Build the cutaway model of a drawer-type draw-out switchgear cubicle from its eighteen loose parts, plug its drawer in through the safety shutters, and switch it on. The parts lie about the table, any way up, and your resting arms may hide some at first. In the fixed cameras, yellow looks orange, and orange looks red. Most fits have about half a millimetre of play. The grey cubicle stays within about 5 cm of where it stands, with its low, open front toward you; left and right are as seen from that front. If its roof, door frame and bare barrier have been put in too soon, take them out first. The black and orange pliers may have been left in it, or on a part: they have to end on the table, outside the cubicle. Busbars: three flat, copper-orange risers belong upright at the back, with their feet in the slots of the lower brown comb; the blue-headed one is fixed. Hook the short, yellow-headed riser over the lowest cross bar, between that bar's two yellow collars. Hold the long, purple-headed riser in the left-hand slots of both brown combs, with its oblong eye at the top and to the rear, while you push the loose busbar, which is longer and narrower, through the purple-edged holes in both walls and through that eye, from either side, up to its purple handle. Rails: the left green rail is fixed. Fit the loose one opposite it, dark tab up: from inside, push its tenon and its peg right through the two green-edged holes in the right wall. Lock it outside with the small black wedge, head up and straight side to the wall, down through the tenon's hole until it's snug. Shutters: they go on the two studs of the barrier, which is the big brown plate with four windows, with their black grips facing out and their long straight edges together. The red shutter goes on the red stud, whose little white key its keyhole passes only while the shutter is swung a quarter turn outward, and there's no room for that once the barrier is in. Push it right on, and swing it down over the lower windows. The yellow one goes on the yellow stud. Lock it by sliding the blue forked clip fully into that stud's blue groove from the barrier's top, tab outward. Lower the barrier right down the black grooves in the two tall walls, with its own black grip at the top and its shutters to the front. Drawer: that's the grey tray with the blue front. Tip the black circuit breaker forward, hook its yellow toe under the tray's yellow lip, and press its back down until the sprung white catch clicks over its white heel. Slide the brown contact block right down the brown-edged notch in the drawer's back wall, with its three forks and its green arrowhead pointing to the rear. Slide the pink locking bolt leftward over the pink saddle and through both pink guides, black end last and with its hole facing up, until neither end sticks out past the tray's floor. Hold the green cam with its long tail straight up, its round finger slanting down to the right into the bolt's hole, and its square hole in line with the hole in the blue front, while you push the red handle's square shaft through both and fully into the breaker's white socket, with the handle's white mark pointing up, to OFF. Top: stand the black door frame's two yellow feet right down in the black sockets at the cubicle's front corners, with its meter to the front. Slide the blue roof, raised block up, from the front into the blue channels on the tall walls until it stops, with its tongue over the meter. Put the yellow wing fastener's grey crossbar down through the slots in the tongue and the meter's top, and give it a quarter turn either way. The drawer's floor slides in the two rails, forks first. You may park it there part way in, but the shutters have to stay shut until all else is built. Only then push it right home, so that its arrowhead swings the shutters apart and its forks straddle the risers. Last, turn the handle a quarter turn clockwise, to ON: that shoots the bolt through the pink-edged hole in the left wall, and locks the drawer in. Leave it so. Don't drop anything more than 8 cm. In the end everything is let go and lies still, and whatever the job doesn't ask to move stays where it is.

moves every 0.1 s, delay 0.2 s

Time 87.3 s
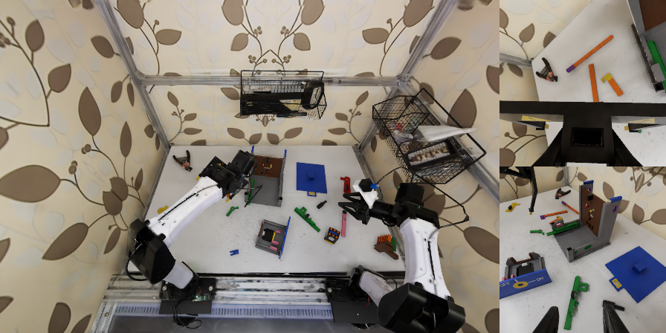C552 R581664341433545559565499576037 L473665367473571565571560464034

L464526504483510522490
L465524504483510521490
L468524506482510521490
L470525507480511520490
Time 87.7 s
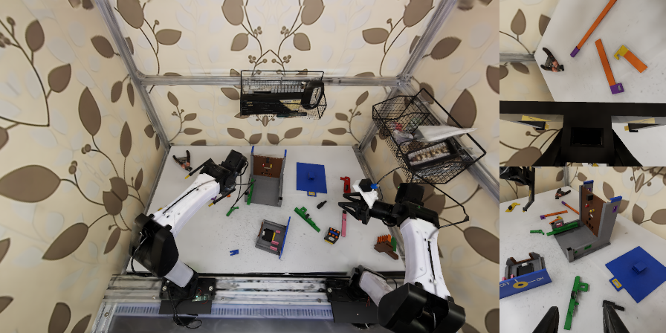C552 R581664341433545559565499576037 L462673370462574556554566449034

L473524513479511519490
L474521517479511519490
L476517522480511517490
L477515522481511516490
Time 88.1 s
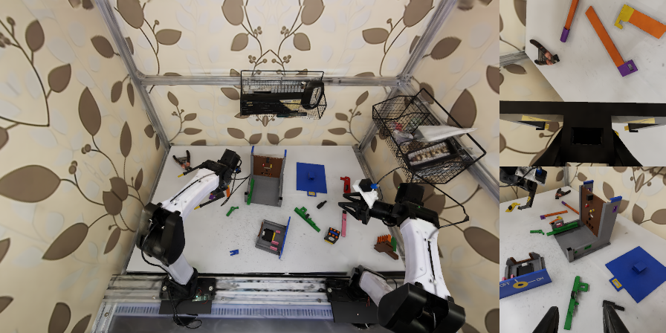C552 R581664341433545559565499576037 L454683374453577543537562430034

L475517520480511515490
L473520518478511515490
L471522516477511514490
L470524515476511513490
